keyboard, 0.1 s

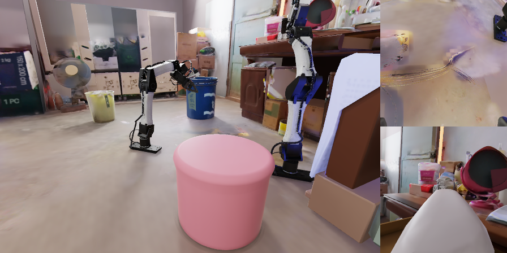R 535 -200 1115, 35 -35 87, 92 -7 -40, 56. L 38 180 1273, 78 58 -26, -15 -23 -96, 93. Camera 512, 0 32 95, 100 0 0

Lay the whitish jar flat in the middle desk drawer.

R> d4 f1 w1 x41
